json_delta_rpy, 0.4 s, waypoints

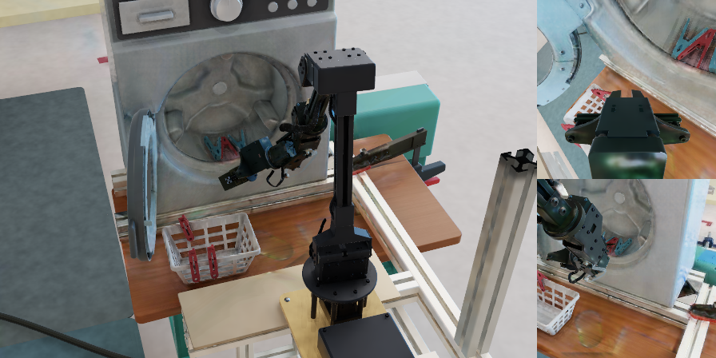R 288 85 131, 39 67 -64, 63 -69 -34, 13. Camera -645 296 915, 74 -22 -63, -29 -96 0

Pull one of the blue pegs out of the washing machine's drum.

{"arm": {"position": {"x": 94.5, "y": -8.8, "z": 20.2}, "rotation": {"roll": -11.4, "pitch": 7.1, "yaw": -20.9}, "grip": 0.25}}
